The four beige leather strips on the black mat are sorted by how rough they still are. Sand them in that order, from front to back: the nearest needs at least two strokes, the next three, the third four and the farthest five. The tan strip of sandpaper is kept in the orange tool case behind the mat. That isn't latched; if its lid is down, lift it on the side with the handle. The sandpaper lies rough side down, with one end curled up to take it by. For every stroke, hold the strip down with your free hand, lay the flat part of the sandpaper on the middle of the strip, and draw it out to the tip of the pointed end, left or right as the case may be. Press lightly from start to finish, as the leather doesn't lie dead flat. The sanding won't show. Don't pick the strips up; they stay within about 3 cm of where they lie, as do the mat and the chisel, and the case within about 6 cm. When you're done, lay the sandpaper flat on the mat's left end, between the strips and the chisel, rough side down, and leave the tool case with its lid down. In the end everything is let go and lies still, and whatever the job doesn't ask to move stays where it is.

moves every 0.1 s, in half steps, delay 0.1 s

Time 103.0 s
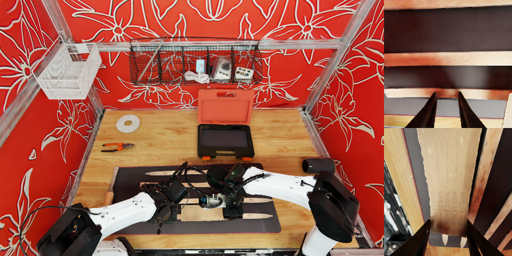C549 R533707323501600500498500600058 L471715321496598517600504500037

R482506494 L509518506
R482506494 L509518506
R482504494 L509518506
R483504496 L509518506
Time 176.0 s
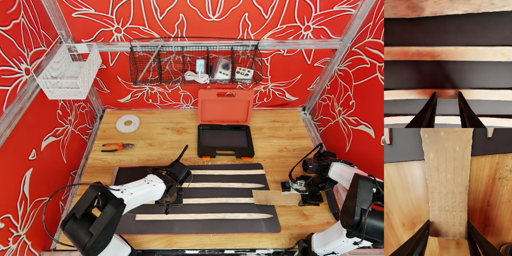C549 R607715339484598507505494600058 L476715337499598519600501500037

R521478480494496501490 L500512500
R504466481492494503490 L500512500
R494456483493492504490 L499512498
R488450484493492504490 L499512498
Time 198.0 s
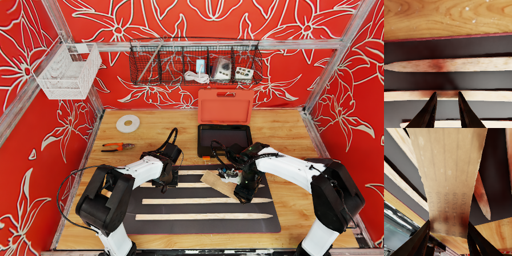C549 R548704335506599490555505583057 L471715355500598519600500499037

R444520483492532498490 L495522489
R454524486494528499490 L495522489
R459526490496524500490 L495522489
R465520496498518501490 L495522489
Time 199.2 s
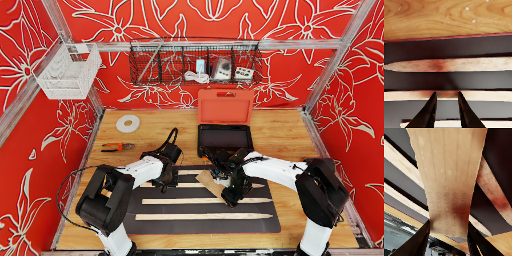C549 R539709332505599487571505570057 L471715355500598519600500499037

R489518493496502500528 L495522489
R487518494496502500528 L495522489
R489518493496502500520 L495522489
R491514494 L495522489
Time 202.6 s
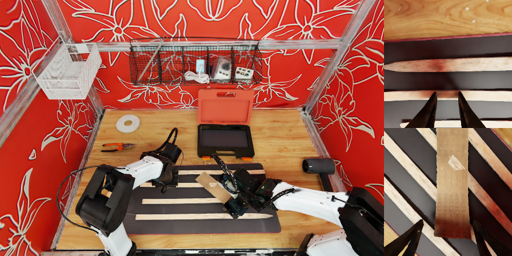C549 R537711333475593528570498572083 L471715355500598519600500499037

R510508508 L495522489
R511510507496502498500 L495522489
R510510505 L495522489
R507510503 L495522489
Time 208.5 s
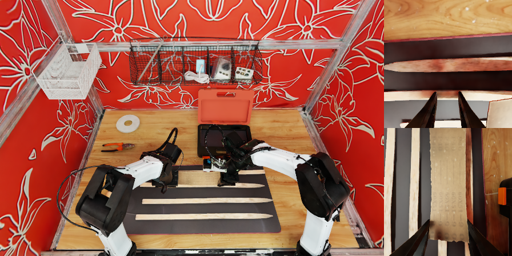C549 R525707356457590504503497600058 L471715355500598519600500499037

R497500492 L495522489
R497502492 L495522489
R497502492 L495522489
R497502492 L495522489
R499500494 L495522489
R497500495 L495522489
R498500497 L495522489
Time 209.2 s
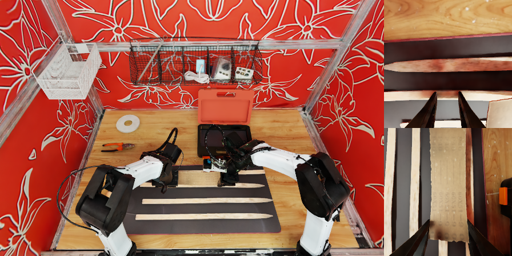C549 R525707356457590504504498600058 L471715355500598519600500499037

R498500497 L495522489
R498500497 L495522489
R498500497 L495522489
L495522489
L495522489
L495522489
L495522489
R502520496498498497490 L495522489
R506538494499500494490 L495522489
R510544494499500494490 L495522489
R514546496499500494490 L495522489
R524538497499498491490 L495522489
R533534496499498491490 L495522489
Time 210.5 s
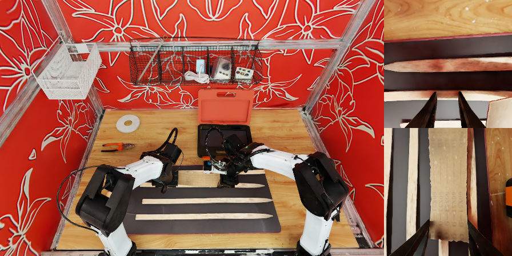C549 R525710356456589504504498600058 L471715355500598519600500499037

R549528495499498491490 L495522489
R565526495498498489490 L495522489
R583522493499498487490 L495522489
R587506507504502488490 L495522489
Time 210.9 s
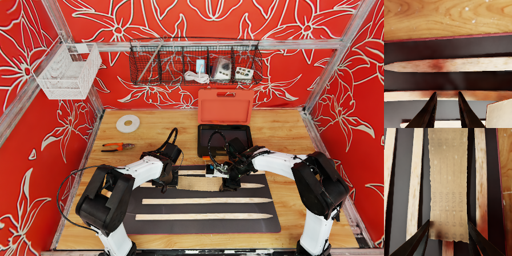C549 R528714352455589499500502600058 L471715355500598519600500499037

R589492525511506491490 L495522489
R595492523511508491490 L495522489
R591494521511508491490 L495522489
R588494521512508493490 L495522489
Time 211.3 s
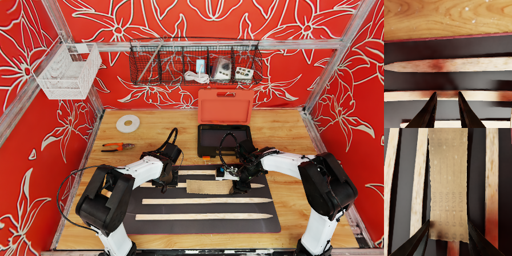C549 R538715351454589497499503600058 L471715355500598519600500499037

R588496521511508491490 L495522489
R591496521510506489490 L495522489
R591496521509506485490 L495522489
R592496518507506481490 L495522489
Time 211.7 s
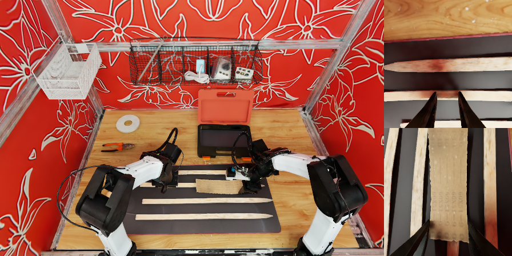C549 R548715351453588498500502600058 L471715355500598519600500499037

R594496515508506479490 L495522489
R596496514507506477490 L495522489
R600498513507506474490 L495522489
R602498512506506472490 L495522489
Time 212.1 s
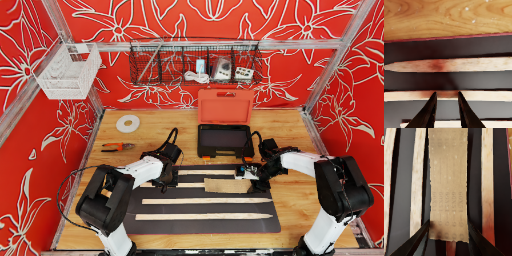C549 R556715352454589499500501600058 L471715355500598519600500499037

R604500508505506471490 L495522489
R606500507505506471490 L495522489
R606500507504506472490 L495522489
R606500504504506472490 L495522489
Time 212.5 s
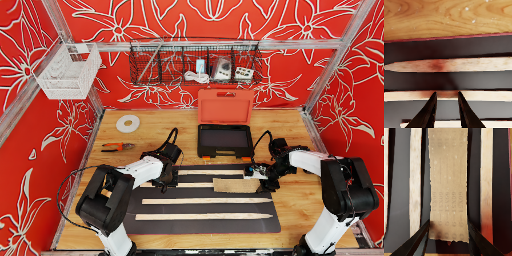C549 R566715353457590500500500600058 L471715355500598519600500499037

R606502504502504477490 L495522489
R605502503502504480490 L495522489
R586500503502504480490 L495522489
R579502502502502480490 L495522489
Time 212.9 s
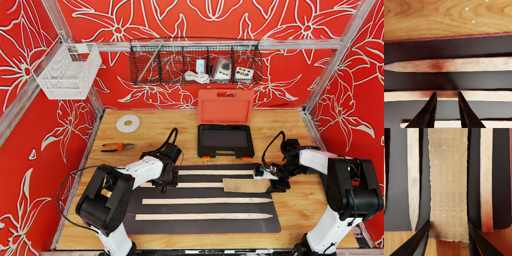C549 R577715353459591502501499600058 L471715355500598519600500499037

R575502503499502479490 L495522489
R577502502499504479490 L495522489
R570502503497506480490 L495522489
R565504502496506479490 L495522489
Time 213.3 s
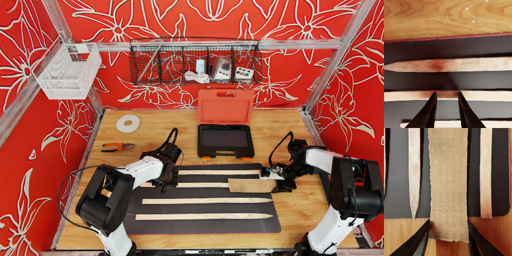C549 R582715353459591503500497600058 L471715355500598519600500499037

R562504501496506479490 L495522489
R564506500493506478490 L495522489
R566506499493508478490 L495522489
R566506499493508478490 L495522489
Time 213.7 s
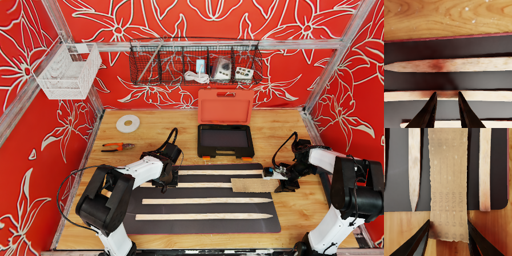C549 R585714353459591504499495600058 L471715355500598519600500499037

R566506497493508478490 L495522489
R562506497493506478490 L495522489
R554506497493506478490 L495522489
R550506497492506479490 L495522489
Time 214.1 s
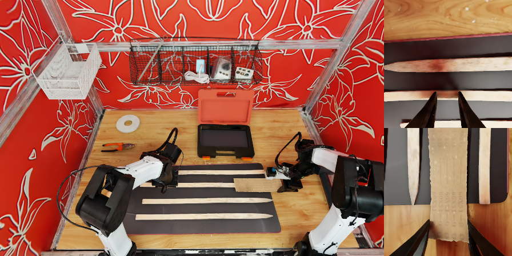C549 R587714353460591504499495600058 L471715355500598519600500499037

R547506496493508481490 L495522489
R547506496493508481490 L495522489
R547506496493508481490 L495522489
R540506496493508481490 L495522489
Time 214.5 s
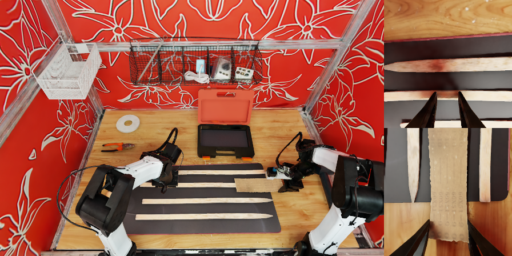C549 R589714354461592504500495600058 L471715355500598519600500499037

R530506495493504485490 L495522489
R520506495495504489490 L495522489
R512504497496504493490 L495522489
R506504499 L495522489
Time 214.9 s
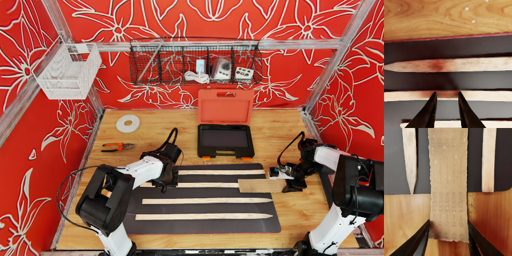C549 R593715353466594503501497600058 L471715355500598519600500499037

R506502499 L495522489
R504504500 L495522489
R503502501 L495522489
L495522489
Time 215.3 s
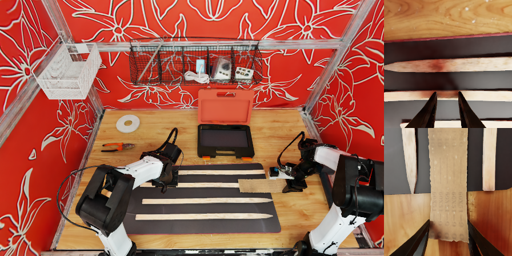C549 R593715353467594502502498600058 L471715355500598519600500499037

L495522489
L495522489
L495522489
L495522489
L495522489
R522502501 L495522489
R543502501 L495522489
R552498501 L495522489
R549494500 L495522489
R526476500502492499490 L495522489
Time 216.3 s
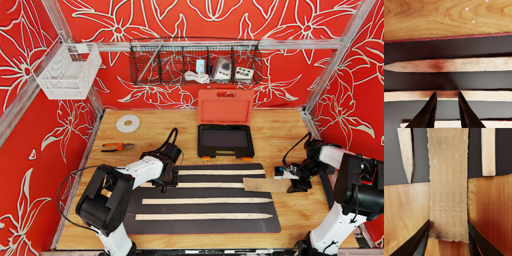C549 R599715353468595503506499600058 L471715355500598519600500499037

R508460497501490502490 L495522489
R491450496500492504490 L495522489
R481444493500494507490 L495522489
R460452492501494506490 L495522489
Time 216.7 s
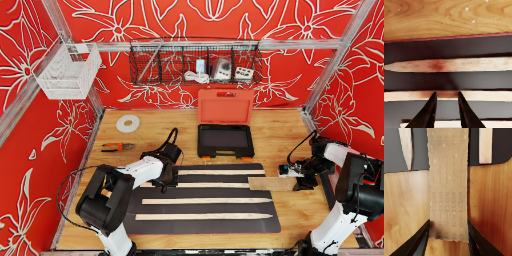C549 R603712354471596502505500600058 L471715355500598519600500499037

R439458493503494505490 L495522489
R412466496505496504490 L495522489
R398472495502498503490 L495522489
R397480493501502502490 L495522489
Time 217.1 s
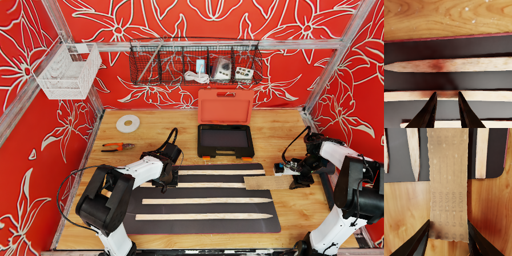C549 R596708354473596501501499600058 L471715355500598519600500499037

R400482499502506503490 L495522489
R400484499503508505490 L495522489
R401482500504508507490 L495522489
R398484502504506510490 L495522489
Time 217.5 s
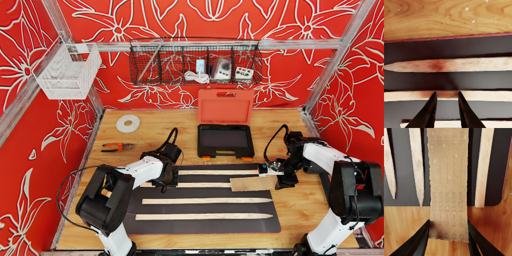C549 R582708353476597499499501600058 L471715355500598519600500499037

R398484502505506511490 L495522489
R399484504504506514490 L495522489
R395484506505506516490 L495522489
R392484508503506517490 L495522489
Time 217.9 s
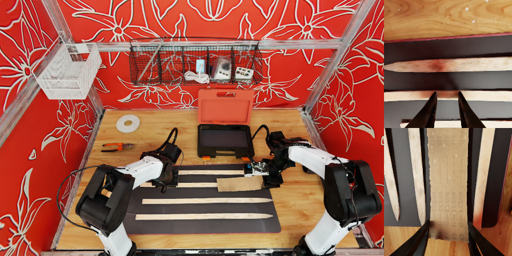C549 R568708353476597500500500600058 L471715355500598519600500499037

R390484509504506518490 L495522489
R387486511503506520490 L495522489
R386488510501504521490 L495522489
R386488510501504521490 L495522489
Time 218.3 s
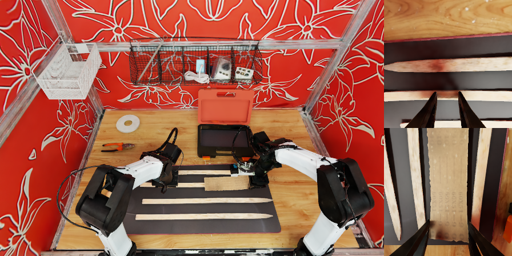C549 R554708353475597501501499600058 L471715355500598519600500499037

R388492509501504521490 L495522489
R397492505500504519490 L495522489
R409494505499502517490 L495522489
R420492505499502517490 L495522489
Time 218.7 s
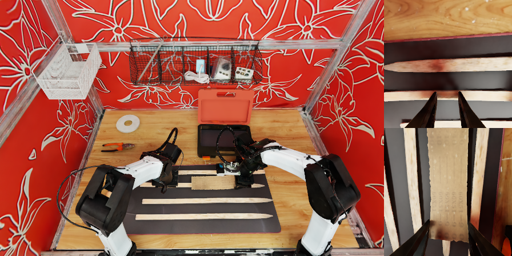C549 R541709354473596502502498600058 L471715355500598519600500499037

R432490505499500517490 L495522489
R447488502500500514490 L495522489
R451488500500498514490 L495522489
R452490499500498514490 L495522489
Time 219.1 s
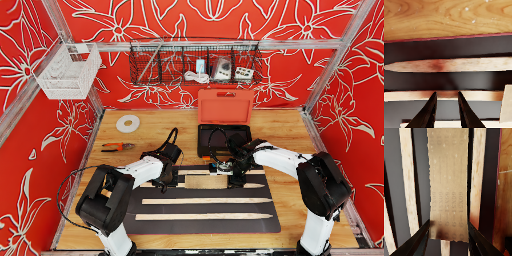C549 R535710355472596503504498600058 L471715355500598519600500499037

R451490500500496514490 L495522489
R451492500498496513490 L495522489
R452490502501496513490 L495522489
R452490499500496512490 L495522489
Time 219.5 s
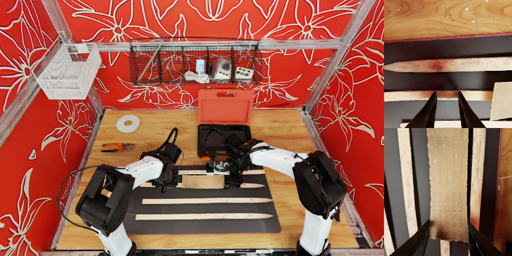C549 R532711355472596503504499600058 L471715355500598519600500499037

R458490498500496512490 L495522489
R464488499500496512490 L495522489
R471488499500496512490 L495522489
R474486500500496512490 L495522489
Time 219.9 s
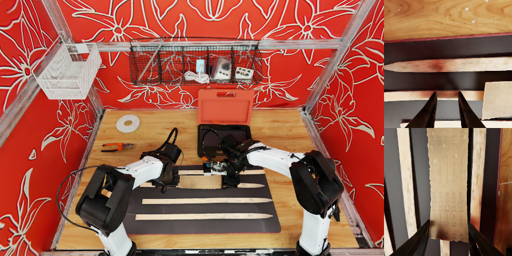C549 R530711355471596502504499600058 L471715355500598519600500499037

R474486500500496512490 L495522489
R475488497500496512490 L495522489
R481492496499496510490 L495522489
R488494496497498507490 L495522489
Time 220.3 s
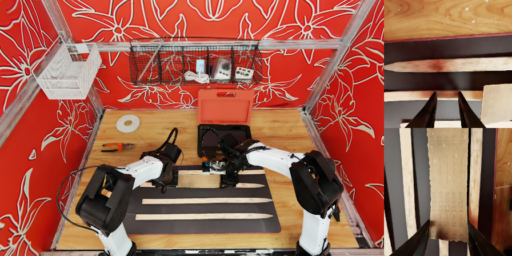C549 R527710356469595503503498600058 L471715355500598519600500499037

R493496497 L495522489
L495522489
L495522489
L495522489
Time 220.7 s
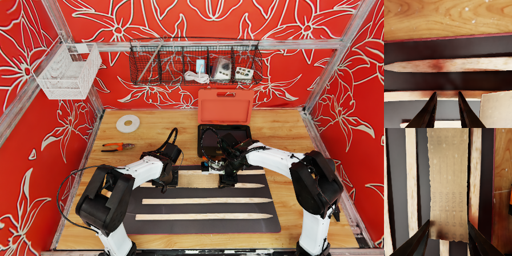C549 R526709355466594502503499600058 L471715355500598519600500499037

L495522489
L495522489
L495522489
L495522489
R504510500500500496490 L495522489
R504518500500500493490 L495522489
R507522500500500493490 L495522489
R511524503501500494490 L495522489
R521520503 L495522489
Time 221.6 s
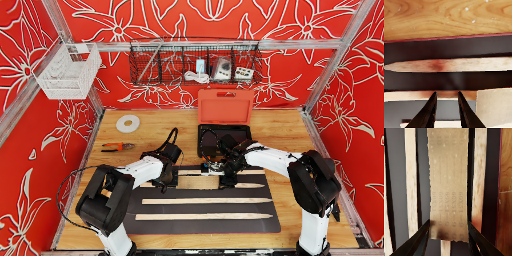C549 R526711355467594500502501600058 L471715355500598519600500499037

R529520505 L495522489
R545520500 L495522489
R555514501 L495522489
R565504502 L495522489
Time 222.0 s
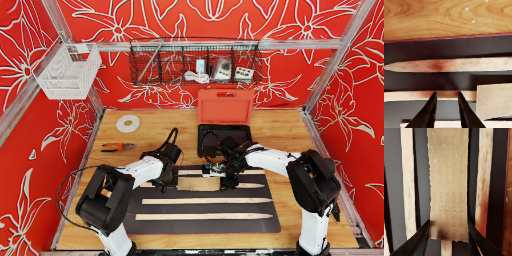C549 R528714354467595499503502600058 L471715355500598519600500499037

R574498498506498499490 L495522489
R585498497505498497490 L495522489
R584498495506496499490 L495522489
R578498494506494499490 L495522489
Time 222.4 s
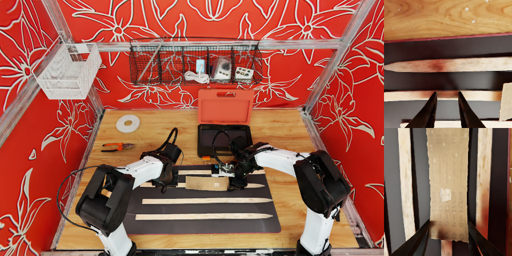C549 R537715354466594499505502600058 L471715355500598519600500499037

R577498492506494499490 L495522489
R576500493505494497490 L495522489
R576500493506494494490 L495522489
R576498490504494491490 L495522489
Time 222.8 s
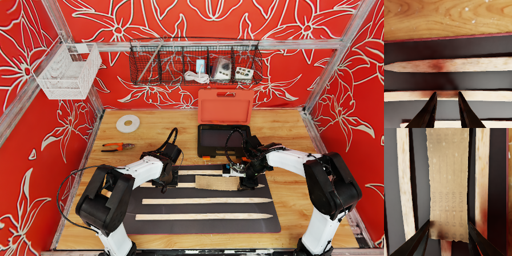C549 R547715355465594501505501600058 L471715355500598519600500499037

R579498486504492488490 L495522489
R580498485503494486490 L495522489
R580498485502494485490 L495522489
R580498485502494485490 L495522489
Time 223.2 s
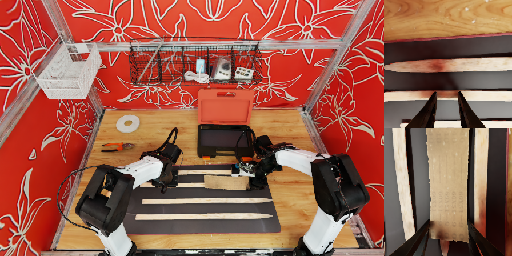C549 R557715355467594502505500600058 L471715355500598520600500499037

R580498485502492485490 L495522489
R581500483499492484490 L495522489
R583500481499492484490 L495522489
R582500480499494484490 L495522489
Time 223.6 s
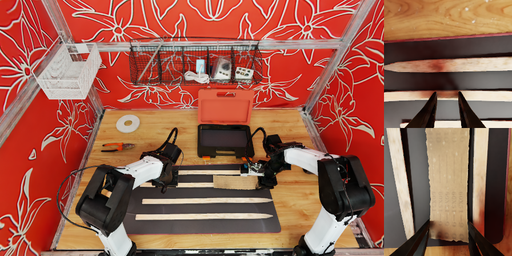C549 R567715356470595502505499600058 L471715355500598520600500499037

R583500479500494486490 L495522489
R583502479500494488490 L495522489
R581504478499492491490 L495522489
R580506476497492492490 L495522489
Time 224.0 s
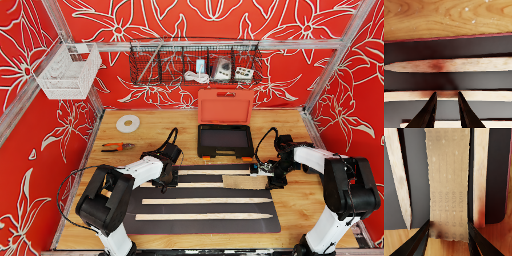C549 R578715356473596503506499600058 L471715355500598520600500499037

R577506476497490492490 L495522489
R577506476496490490490 L495522489
R575504477496490490490 L495522489
R575504477496492490490 L495522489
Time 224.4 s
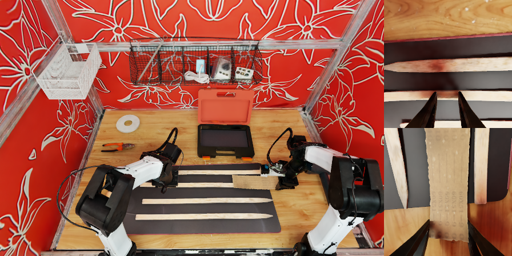C549 R588715356473596504506498600058 L471715355500598520600500499037

R574504480495492492490 L495522489
R565500483495492492490 L495522489
R555498482494492494490 L495522489
R535482481494492494490 L495522489
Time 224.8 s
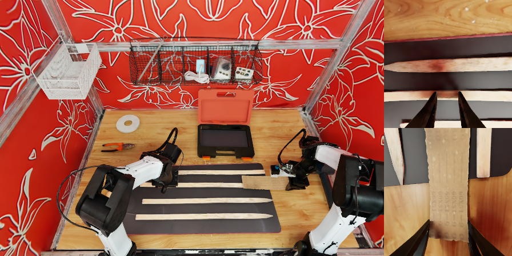C549 R598714356476597505506497600058 L471715355500598520600500499037

R521468477493492497490 L495522489
R508458479493492497490 L495522489
R502452477493494497490 L495522489
R482460478494496494490 L495522489
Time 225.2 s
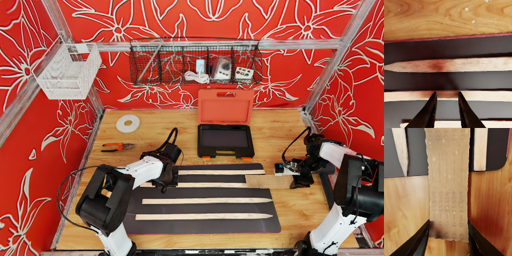C549 R601711356476597503504497600058 L471715355500598520600500499037

R463470478496496493490 L495522489
R437480478495498492490 L495522489
R424486479495500492490 L495522489
R424490477494504490490 L495522489
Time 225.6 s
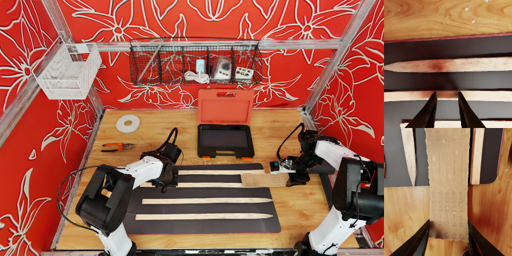C549 R593707356477597503500497600058 L471715355500598520600500499037

R425494478495508492490 L495522489
R427494482496510493490 L495522489
R428494486499510494490 L495522489
R428496491500510496490 L495522489
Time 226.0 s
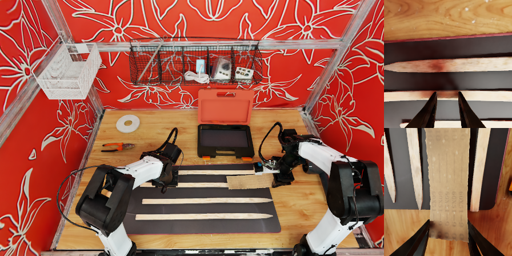C549 R578706355478598500498500600058 L471715355500598520600500499037

R426496494501510497490 L495522489
R426496499502510499490 L495522489
R424496503501508502490 L495522489
R420498507502508503490 L495522489
